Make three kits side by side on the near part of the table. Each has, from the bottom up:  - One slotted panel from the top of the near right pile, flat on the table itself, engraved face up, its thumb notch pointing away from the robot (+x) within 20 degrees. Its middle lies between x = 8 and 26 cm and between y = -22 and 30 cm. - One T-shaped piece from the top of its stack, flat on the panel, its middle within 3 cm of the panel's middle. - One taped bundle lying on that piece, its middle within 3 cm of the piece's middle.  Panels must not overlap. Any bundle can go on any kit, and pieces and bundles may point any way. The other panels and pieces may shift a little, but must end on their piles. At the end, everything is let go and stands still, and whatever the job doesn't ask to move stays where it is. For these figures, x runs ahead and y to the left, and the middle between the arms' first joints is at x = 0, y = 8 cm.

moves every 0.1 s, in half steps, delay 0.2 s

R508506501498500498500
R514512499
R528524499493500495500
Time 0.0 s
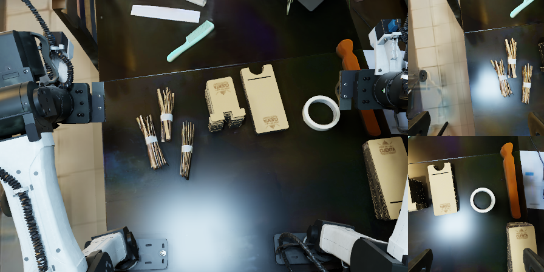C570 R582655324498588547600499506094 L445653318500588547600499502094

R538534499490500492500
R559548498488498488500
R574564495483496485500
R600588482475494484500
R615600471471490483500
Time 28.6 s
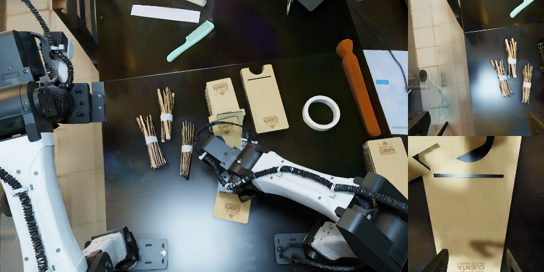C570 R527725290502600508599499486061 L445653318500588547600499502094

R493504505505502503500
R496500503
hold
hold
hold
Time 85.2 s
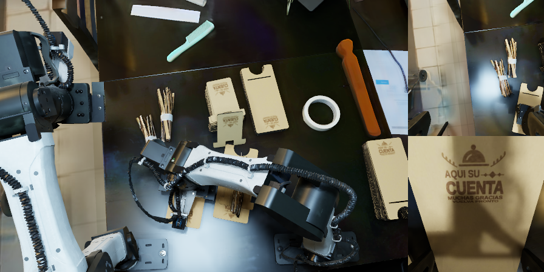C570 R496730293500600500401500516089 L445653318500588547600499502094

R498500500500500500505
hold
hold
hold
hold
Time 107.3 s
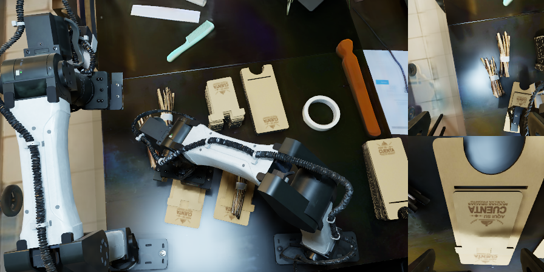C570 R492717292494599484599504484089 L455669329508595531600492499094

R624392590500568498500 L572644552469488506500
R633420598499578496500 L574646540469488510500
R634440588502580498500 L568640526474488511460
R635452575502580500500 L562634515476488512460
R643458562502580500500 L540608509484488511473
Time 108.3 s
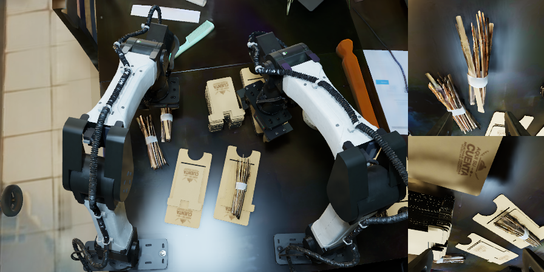C570 R545702326484598494535500406093 L479711341504600502600496504050

R652466509512588500500 L493526495493498507500
R652468497514590498500 L492524491493498507500
R651470479514590498500 L492522491493498507500
R649470469513592496500 L492520491493498507500
R646472455513592496500 L492520489493498507500
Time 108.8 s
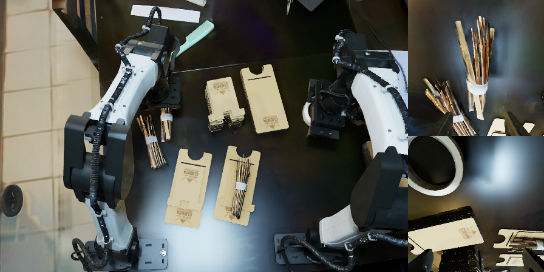C570 R575701327483599503480500402093 L479712342504600503600496504050

R643472446511594494500 L492520489493498507500
R632476430511594494500 L492520489493498507500
R626476420511596492500 L492520489493498507500
R616484408511596492500 L492520489493498507500
R611492403510596490500 L494520489493498505500
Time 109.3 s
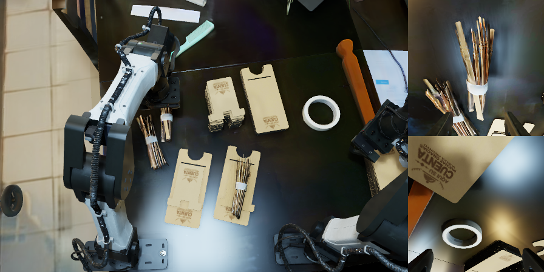C570 R608702312490598515420501440093 L478713342503600503600497505050

R589514417508580490500 L496516491495498505500
R572532436508566488500 L499508494
R546536471508538488500
R532530496508520486500
R526514512507508484500
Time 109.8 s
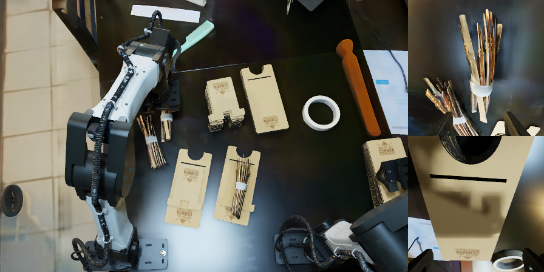C570 R621711296496598517402499482093 L478715341501600500600499506050

R523510512506504487500
R518500511504502489500
R514494508503502491500
R511490506503502491500
R509488504503500491500
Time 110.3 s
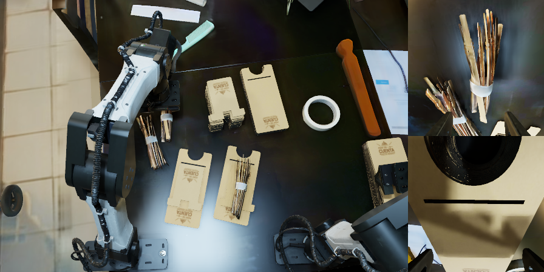C570 R624715297500598520401503485093 L478715341501600500600499506050

R507488503501500494500
R506488501501500494500
R507488503501500494500
R507486503501500494500
R506486501501500494500
R506486501501500494500
R504488501501500494500
R504488501501500494500
R506486501501500494500
R507486503501500494500
R507486503501500494500
R507486503501500494500 L500508500
R507486503501500494500 L500516500
R507486503501500494500 L500530502500502500500
R507486503501500494500 L503538504
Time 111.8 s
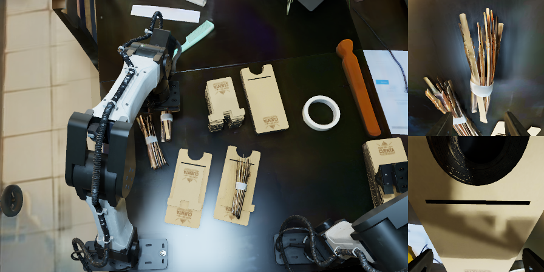C570 R624715297500598520401503485093 L478716340501600500600499506050

R507486503501502494500 L503548506
R507486503 L503554508502504500500
R506486501 L504548511
R506486501 L504542513504506499500
R508486501501500494500 L504530513506506499500
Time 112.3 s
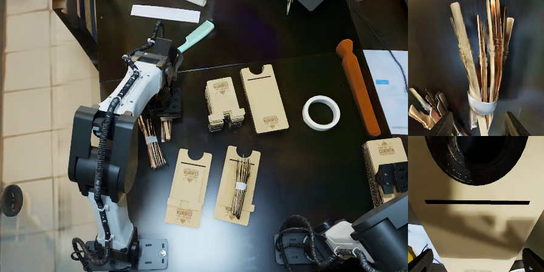C570 R624715297500598520401503486093 L478725339500600498600500505050

R506486501501500494500 L504522511504506499500
R506486501501500494500 L504512509504506499500
R506486501501500494500 L501506508
R506486501501500494500 L501504506
R506486501501500494500 L501502504
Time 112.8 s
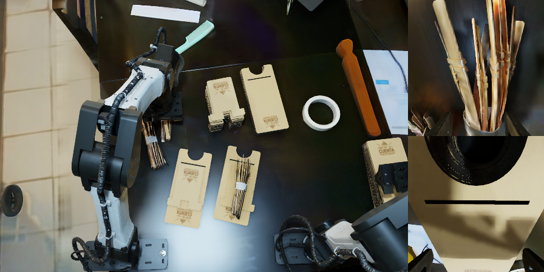C570 R624715297500598520401503486093 L478730340501600500600499505050

R506486501
R506488501
R504492501
R504496501
R502496502
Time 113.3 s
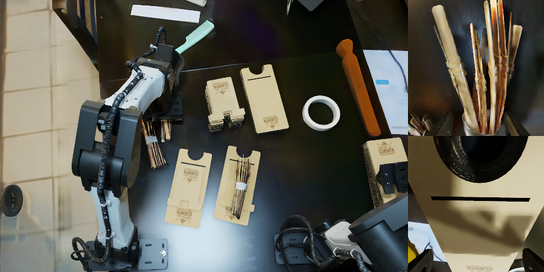C570 R624714297503598521401506486093 L478730341501600500600499505050

R502496502
R503496504
R502496502
R503496504
R503496504
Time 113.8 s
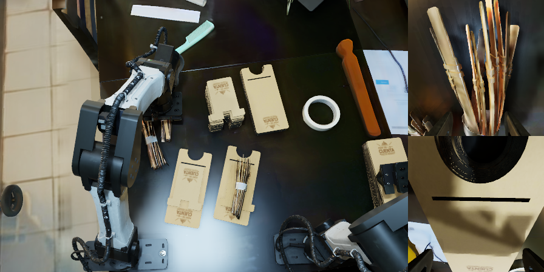C570 R624714297503598521401506486093 L478730341501600500600499503050

R503496504
R503496504
R503496504
R503496504 L500500500500498500466
L500500500500498500466
L500500500500498500481
L500500500500498498482
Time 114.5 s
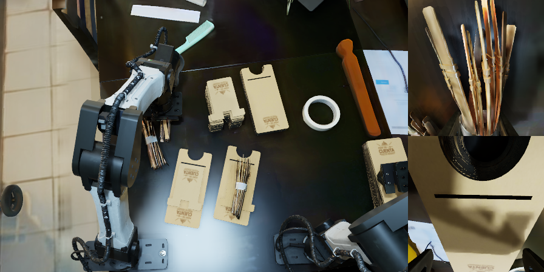C570 R625713298503598521401506486093 L478730341500600500600500502035

L500500500500498498482
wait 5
L502492500
L502484500
L502468500
L503454504
L504428497
L507402493502502500490
L517392450502506500490
L530388407504510497490
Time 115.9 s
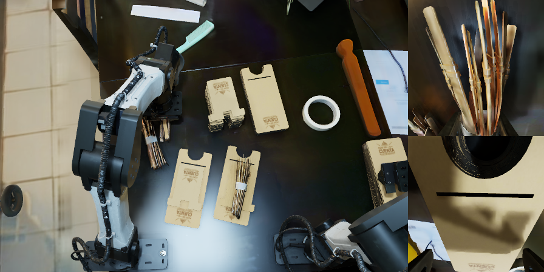C570 R625713298504598521401507486093 L478727340500600498600500502035

L542406362504514497490
L544434336498514500490
L541462330496514501490
L540474336496512501490
L537488343498510500490
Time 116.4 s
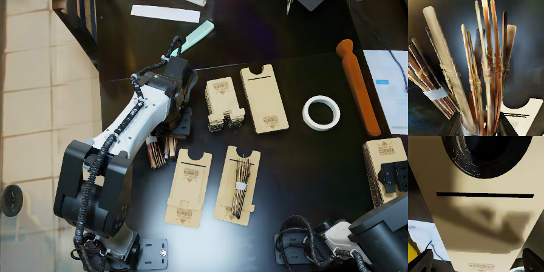C570 R625713298504598521401507486093 L487715318501600501599499490035

L536498349500506500490
L523522388500500500490
L512542431502494498490
L506542479505490495490
L511532502509490492490
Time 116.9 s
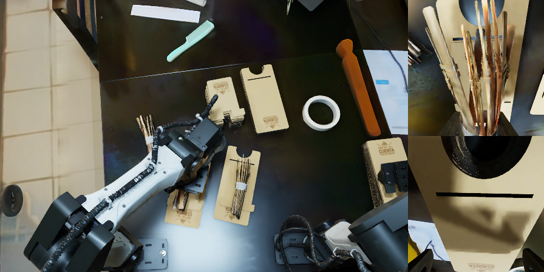C570 R625713298503598521401506486093 L493719289497600496597502478035

L517518515511494492490
L514514512509496492490
L510508508505496495490
L507500505504496497490
L507496505
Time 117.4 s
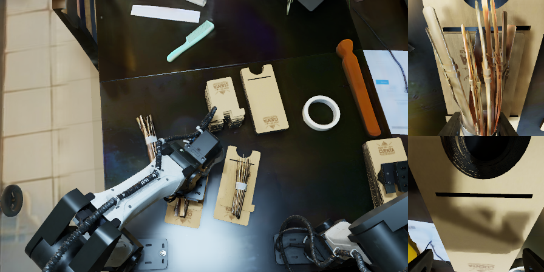C570 R625713298503598521401506486093 L493725289500600499598500481035

L505494503
L505494503
L505494503
L505492503
L505494503
L505494503
L505494503
L505492503
L505492503
L505492503
L505498503
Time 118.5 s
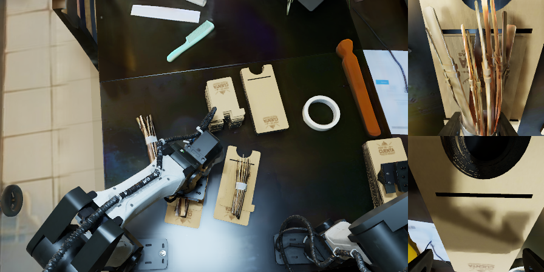C570 R625713298503598521401506486093 L494726289500600499598500482035

L505504503
L505508503
L502512502
L502512500
L502510500
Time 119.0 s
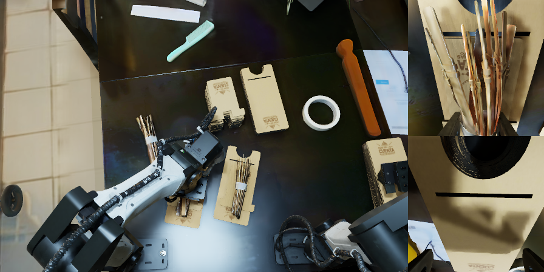C570 R625713298503598521401506486093 L494727290501600500598499482035

L502506500
L500504498
L500502498502500500524
L498502498502500500524
L498502498502500500519
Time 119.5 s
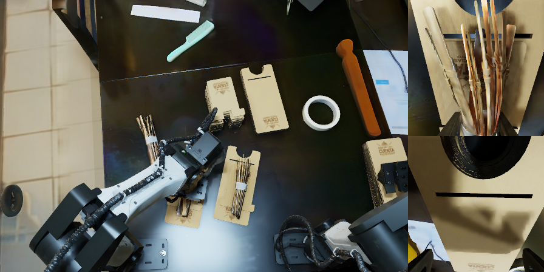C570 R625713298503598521401506486093 L495728290501600500598499482039

hold
hold
hold
hold
hold
hold
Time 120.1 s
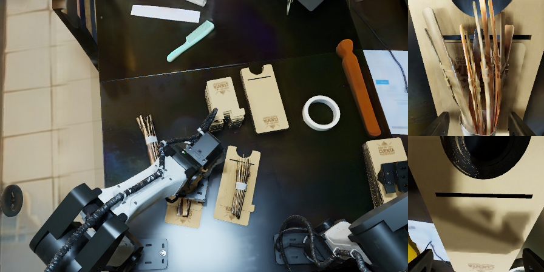C570 R625713298503598521401506486093 L495728290501600500598499482057

hold
L500496502
L500496502
hold
hold
hold
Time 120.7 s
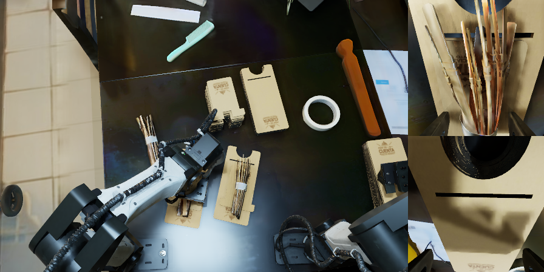C570 R625713298503598521401506486093 L495728290501600501598499482057

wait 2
R498506498500500502500 L500494500
R497510496499500504500 L502486502
R495514497497500507500 L503472504
R495514497497500507500 L503460504
R495512497 L505434505
R497508496 L505414505
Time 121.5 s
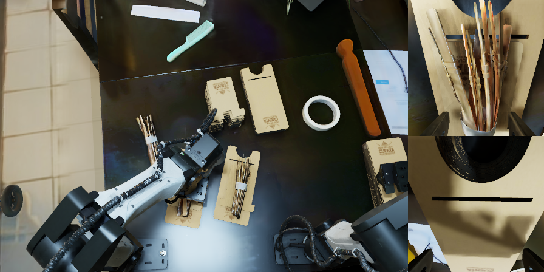C570 R624715297501598519401504486093 L495726290502600502598499482057

R498508498 L487390521496490503500
R498508498 L469378532493480505500
R498506498 L434398565489462506500
R498506498 L406428590487448506500
R498506498 L381468597483444507500
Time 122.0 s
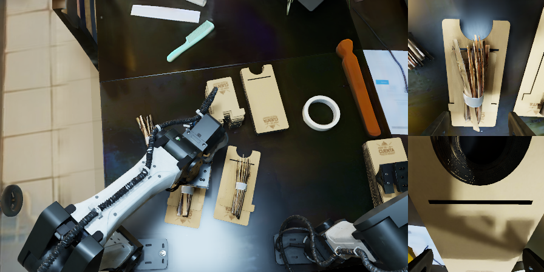C570 R624715297501598519401503486093 L495706300505600507600495492057

R498506498 L379496595481448507500
R497506496 L393524580484460503500
R497506496 L409542571490470502500
R498506498 L447554546492486499500
R498506498 L478558538
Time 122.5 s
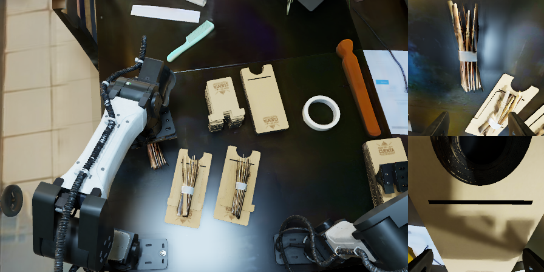C570 R624715297501598519401503486093 L471706318500600501595499532057

R498506498 L497548531
R498506498 L499546518
R498506498 L498534513
R498506498 L497524509
R498506498 L497518507
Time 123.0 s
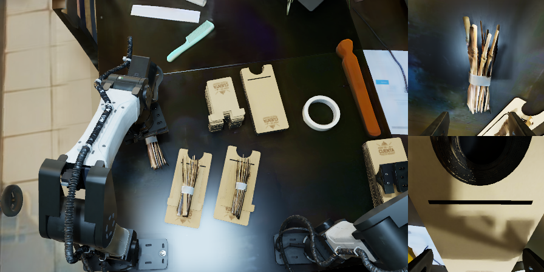C570 R624715297501598519401503486093 L469713322500600501594499535057

R498506498 L497516505
R498506498 L496516503
R498506498 L496516501496504499500
R498506498 L496516501496504499500
R498506498 L496516501496504499500
R498506498 L496514501496504499500
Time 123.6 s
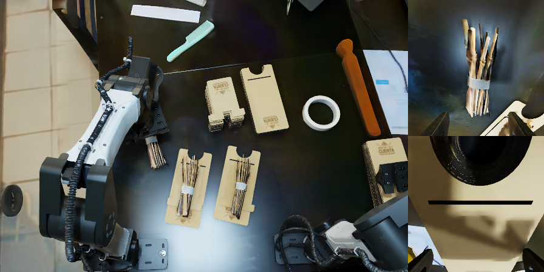C570 R624715297500598519401503486093 L469713323500600502594499535057

R498506498 L496514501496504499500
R498506498 L496514501496504499500
R498504498 L496514501496504499500
R498504498 L496514501496504499500
R498504498 L496514501496504499500
R498504498 L496514501494502499500
R498504498 L496510501
R498504498 L498506500
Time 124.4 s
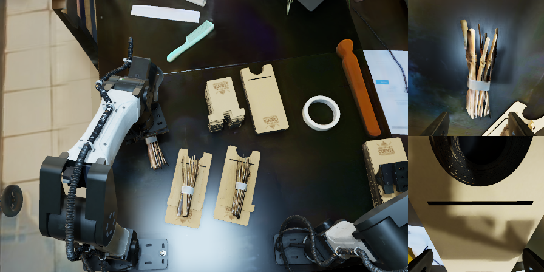C570 R624715297500598519401503486093 L469714323500600501594499534057

R498504498
R498504498 L501498504
R498504498 L501498504
R498504498 L501498504
L501498504
